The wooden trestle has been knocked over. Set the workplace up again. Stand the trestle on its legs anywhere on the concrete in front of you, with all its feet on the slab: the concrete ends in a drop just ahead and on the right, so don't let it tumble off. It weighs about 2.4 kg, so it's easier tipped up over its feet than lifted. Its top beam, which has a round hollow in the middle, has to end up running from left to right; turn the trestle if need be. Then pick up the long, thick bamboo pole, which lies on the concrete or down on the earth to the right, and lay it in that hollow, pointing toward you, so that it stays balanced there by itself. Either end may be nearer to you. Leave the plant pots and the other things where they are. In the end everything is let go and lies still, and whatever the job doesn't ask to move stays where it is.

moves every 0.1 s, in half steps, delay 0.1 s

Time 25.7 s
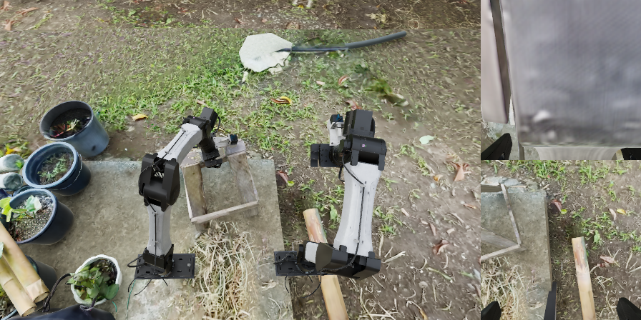C561 R568672349499590543600501501095 L472728382520598507528501404077

L495510488494498500460
L492508491496498501460
L492508498499498504460
L492508498499498504460
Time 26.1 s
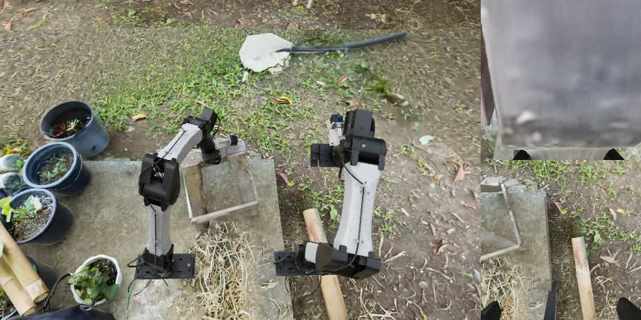C561 R568672349499590543600501501095 L472728381521598505528499404049

L492508498499498504460
L492506498
L492506498
L492508498
L492508498
L492508498
L492508498
L492508498
L492506498
L492508498
L492508498
L492508498
L492508498
L492506498
L499480510507500498490
L507454525517500493490
L512424535526500489490
L520394546534500483490
L524362551542502479490
L528330559549502477490
L532306560554502474490
L534284562559504472490
L535286556557506471490
L539290551557508471490
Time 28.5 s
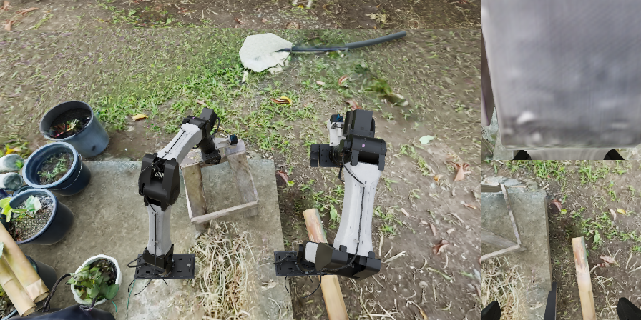C561 R568672349499590543600501501095 L472727381521598504529498404049

L549298538557514471490
L557302525557518471490
L564306511556524473490
L568310495554530472490
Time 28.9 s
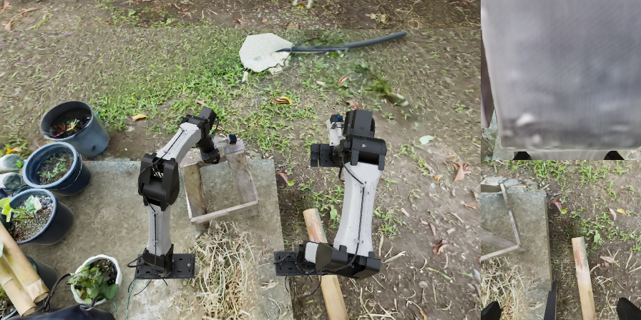C561 R568672349499590543600501501095 L471727381520598504528498404049

L574310482554536472490
L581310474551540469490
L583314468549540469490
L581320468545538469490
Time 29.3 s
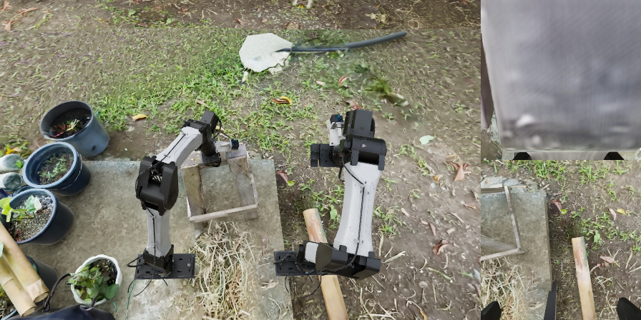C561 R568672349499590543600501501095 L474727376520598506517502402049

L573322478543530467490
L567326487541526466490
L558328503541518466490
L554336508539516466490
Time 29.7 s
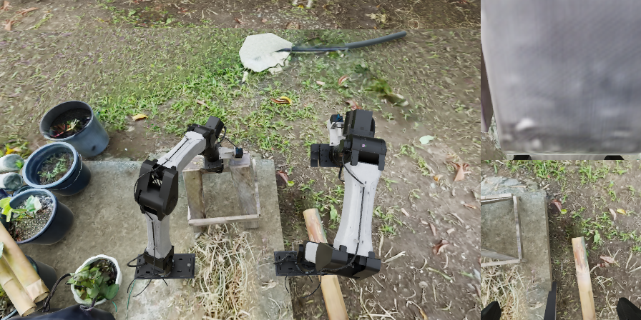C561 R568672349499590543600501501095 L477727370520598503510501400049

L552352514537514467490
L549370510534512470490
L544394507528512475490
L541416502523512478490
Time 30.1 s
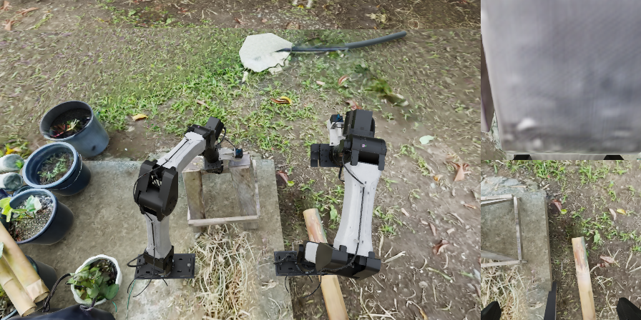C561 R568672349499590543600501501095 L476727370520598503509501400049

L537438496518512482490
L530460490510510486490
L524478484505510491490
L517494478499510496490
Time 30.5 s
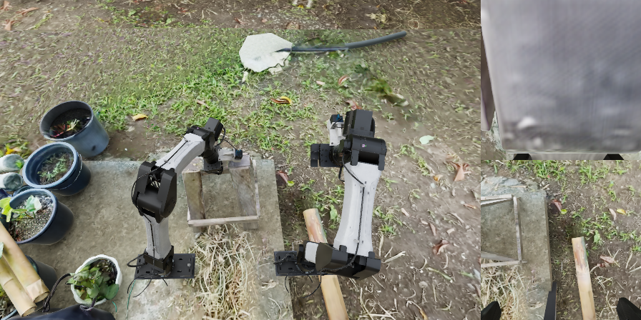C561 R568672349499590543600501501095 L477727369521598504509502400049

L512506472494510498490
L510516467491510502490
L509514469491510502490
L509514469491510502490
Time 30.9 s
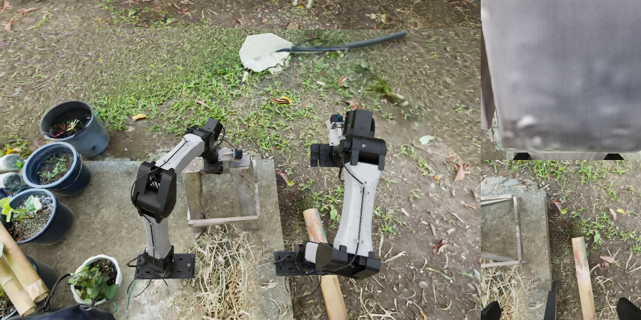C561 R568672349499590543600501501095 L477727369521598504510502400049

L510514467491510502490
L510514467491510503490
L510512467491510503490
L510512467491510503490
L510512467491510503490
L510512467491510503490
L510512467491510503490
L510512467491510503490
L510512467491510503490
L510512467491510503490
L510512467491510503490
L508520488495504503490
L507526511500500500490
L507526511500500500540
L507524506498500501540
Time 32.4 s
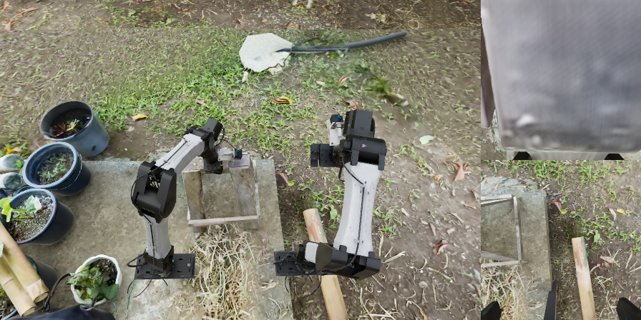C561 R568672349499590543600501501095 L477728370522597505510503401054

L506522502497500503540
L508502500499502502509
L510488503504502499505
L510488503
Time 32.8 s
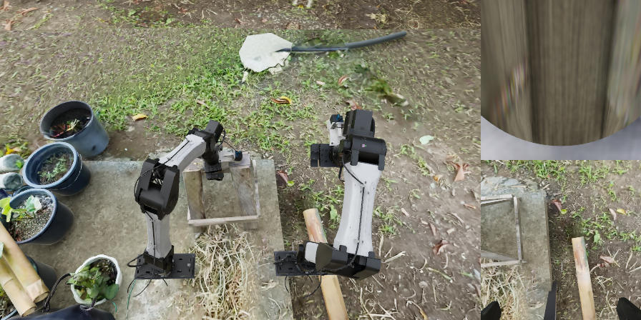C561 R568672349499590543600501501095 L477732370521598503510500400094

L507488504
L507488504
L505474504506500500500
L505458506510500501500
L503430505515500500500
L501402504520500497500
L498374506524500497500
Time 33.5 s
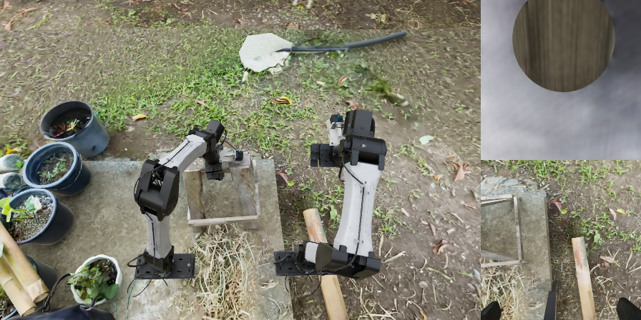C561 R568672349499590543600501501095 L477728370520598507509505401094

L494364505526500497500
L494376500523500501500
L492394493518500501500
L492432491510500501500
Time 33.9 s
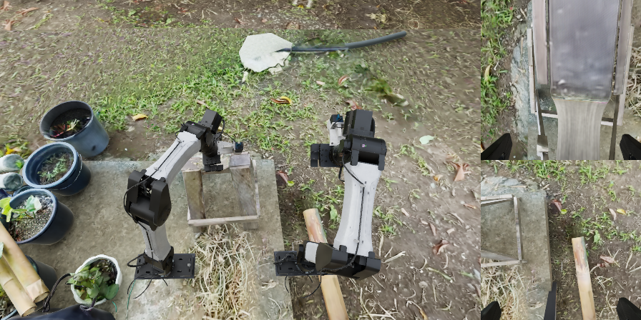C561 R568672349499590543600501501095 L477709372521596520509519402094

L493460489
L494478492
L495480494
L499480496
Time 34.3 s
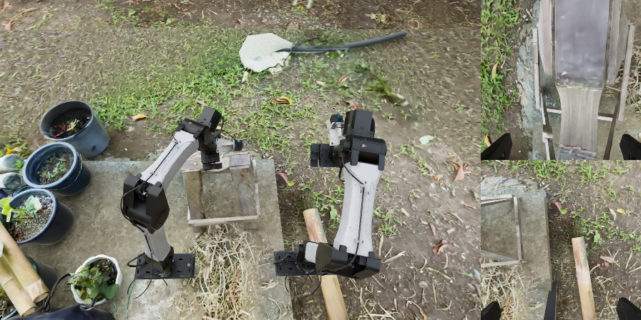C561 R568672349499590543600501501095 L476707372520596521509519402094

L499480498
L499480498
L500482500
L500488500
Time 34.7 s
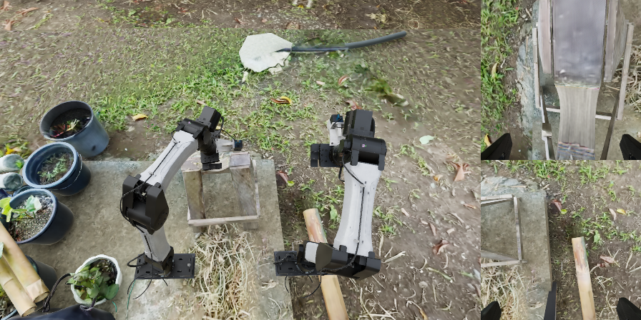C561 R568672349499590543600501501095 L476705371521595522509520402094

L501496502
hold
hold
hold
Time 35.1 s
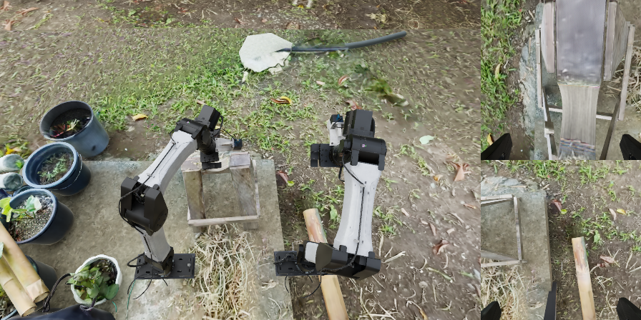C561 R568672349499591543600501501095 L476704371521595523509521403094

L500504500
L500504500
hold
L502504499
L502504499
L501504498
R504510495 L493498494499494498500
R507522492 L486492490499490496500
R516546482498498501500 L470478476500482487500
R522560475 L455466463499472481500
R531582467502494501500 L433446451503460470500
R534598464504490501500 L426434447505450464500
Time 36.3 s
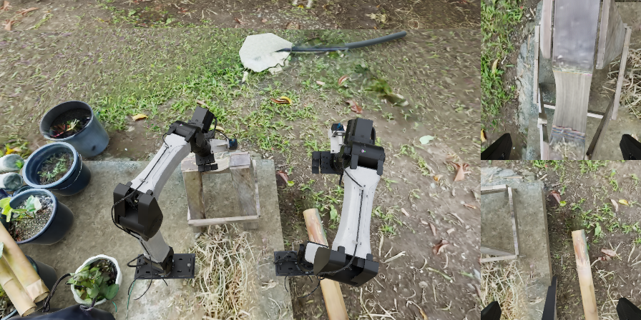C561 R571683344498593537600502499095 L469699366524594525521520404094

R543618461506486502500 L416426437507442456500
R547630462508484502500 L413420434506438452500
R549638462508480500500 L412422432505436449500
R550640467511478499500 L412422430503436447500
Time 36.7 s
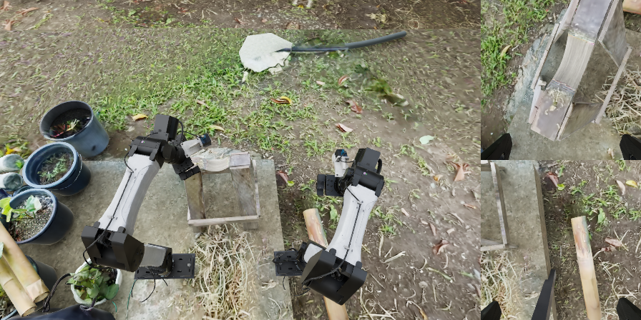C561 R579707333495594533600507497095 L452685356532585541555519418094

R551640467511476497500 L421434428499442448500
R553640468511476497500 L427442430496446449500
R557642469509476497500 L447456438495458455500
R558646467509476497500 L459464448496466459500
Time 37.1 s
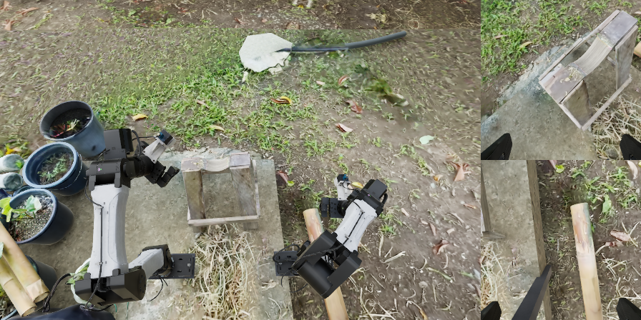C561 R587732323490595530599511500095 L436673345533576556581507442094

R560648466510476495500 L478472462497478468500
R563648464511476493500 L487472473499484475500
R564648461511476491500 L500480485501494482500
R563648458512478489500 L507486492502498488500
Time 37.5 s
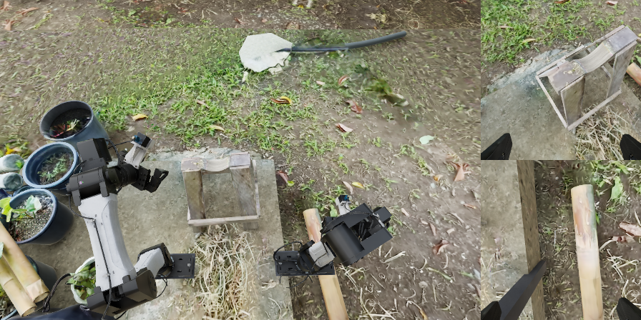C561 R594755315484595528599515503095 L431671340535573559588497452094

R560648453512480487500 L509492497502500492500
R557650450510482486500 L506492500502500494500
R560650447508484486500 L506492500
R563650442506484485500 L506492502
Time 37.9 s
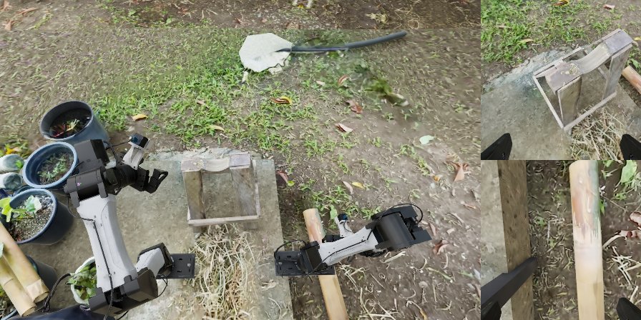C561 R601784303481594529598518507095 L432670340537572559588494453094

R554652433504486487500 L504494501
R539652426502486492500 L502494501
R525652424499486498500 L501496502
R515652423499486502500
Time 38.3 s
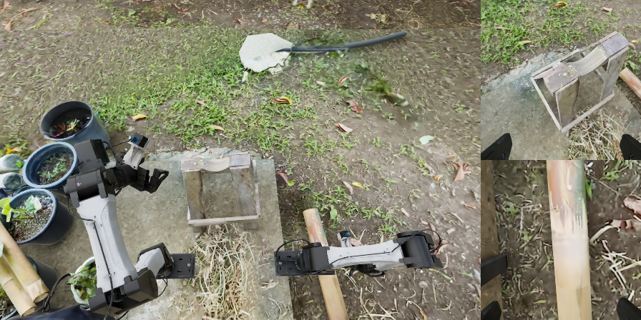C561 R611810291486594530599512508095 L432669340538571559588493453094

R505640428499486504500
R491630433500488508500
R476604449500488515500
R463586462501490517500
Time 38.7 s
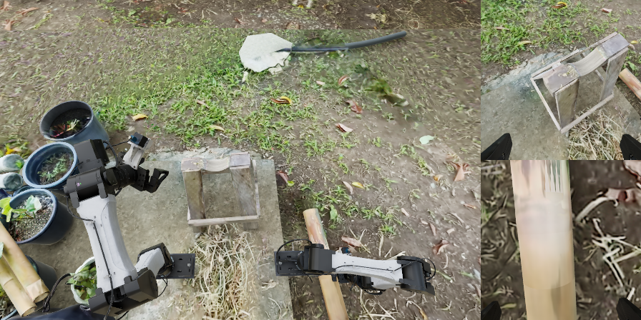C561 R619831280491596527599507509095 L432669340538571559588492453094

R452558479503490520500
R447542490504492522500
R441522501504494522500
R441510508504494520500
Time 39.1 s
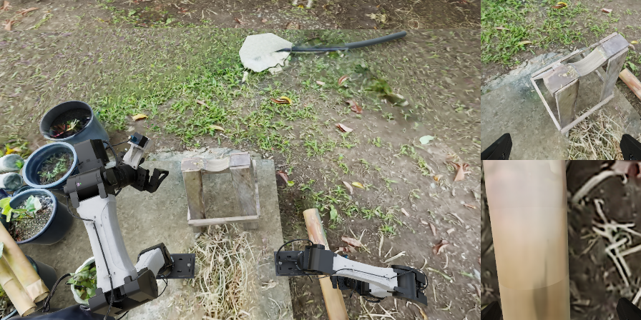C561 R622842274490596526599507511095 L432669340538571559588492453094

R440502511504496520500
R442502512504496520500
R442502512504498520500
R444502513505498518500
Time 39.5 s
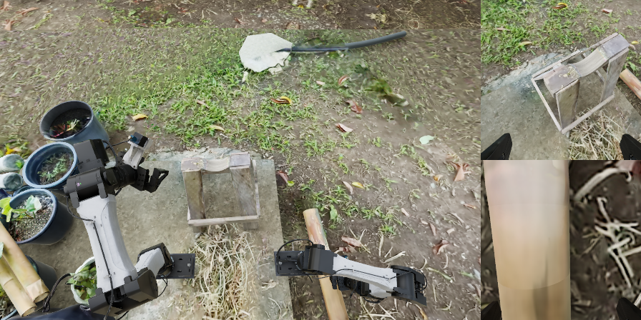C561 R621842274489596525599508512095 L432669340538571560588493453094

R451502510506498516500
R462502508505498512500
R480500504502500507500
R491498502
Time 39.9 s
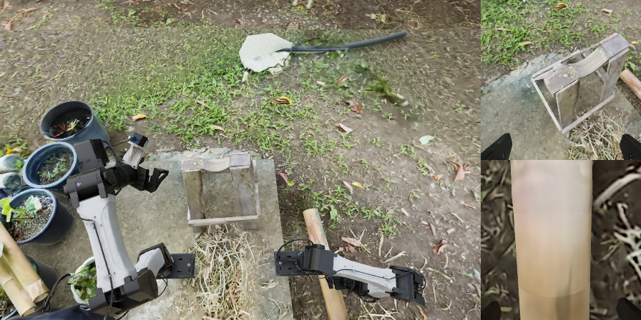C561 R615842275482595527598515513095 L432669340538571560588493453094

hold
R504498499
R504498499
R504498499
R506500500
R507500498
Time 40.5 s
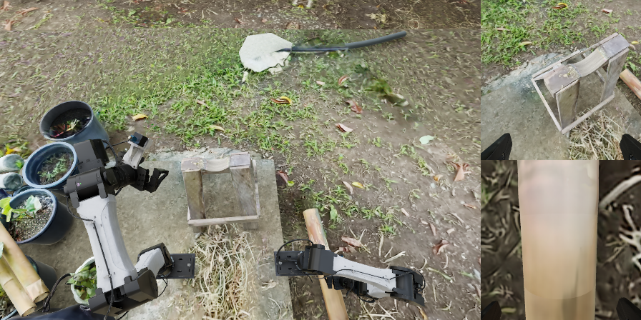C561 R614842275481594527598515513095 L432669340538571560588493453094

R507500498
R507500498
R507500498
R507500498
R505520497
R504542495
R495564496
R482568499
R474552503
R477542501
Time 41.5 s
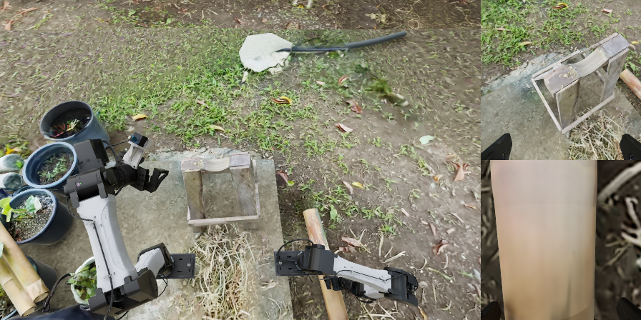C561 R615852275483595527598514512095 L432669340538571560588493453094

R484536499
R488536498
R487530500
R491526502
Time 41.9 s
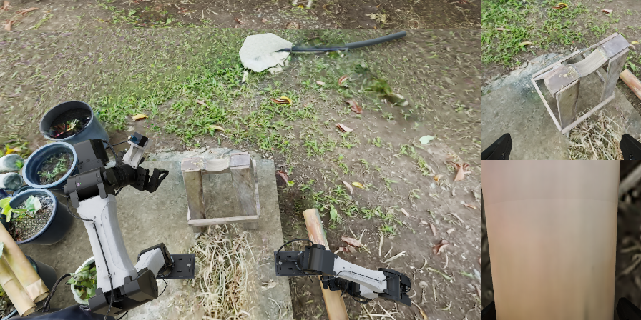C561 R613857275482595527598515512095 L432669340538571560588493453094

R494522500
R494522500
R494522500
R494516500
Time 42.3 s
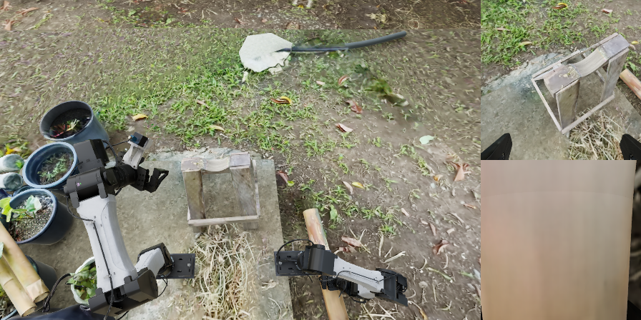C561 R613860275482595527598516512095 L432669340538571560588493453094

R494514500
R494512500
R494512500
R496510501
